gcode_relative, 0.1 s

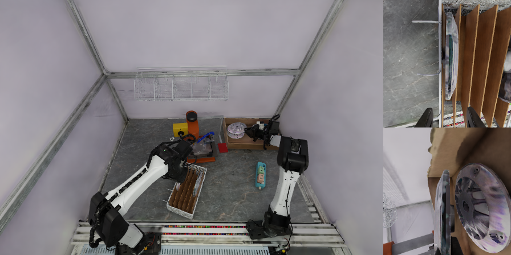R 551 -352 76, 70 63 -34, -26 -21 -94, 6. L 226 106 166, 11 -5 -99, -41 -91 0, 33. Camera -93 58 882, 66 -5 -75, -10 -99 -2

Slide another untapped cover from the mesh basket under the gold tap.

T1 G91 G1 X2.4 Y1.3 Z-5.0 A-0.2 B0.0 C-0.3 S0.0
T2 G91 G1 X1.8 Y-0.2 Z-12.0 A-0.1 B0.1 C-0.4 S32.5
